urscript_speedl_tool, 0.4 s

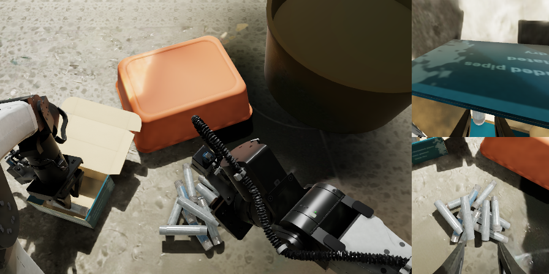R 38 565 211, -38 82 42, 65 -9 76, 39. L -288 685 249, 6 96 -26, 28 23 93, 27. Camera 720, 1 86 51, 100 -1 0

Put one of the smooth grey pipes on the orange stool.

speedl(in_tool([-0.002, -0.062, 0.085, 0.10, 0.11, -0.26]), a=5) # right
rq_move(149) # right
speedl(in_tool([-0.009, -0.012, -0.075, 0.01, -0.01, -0.03]), a=5) # left
rq_move(184) # left
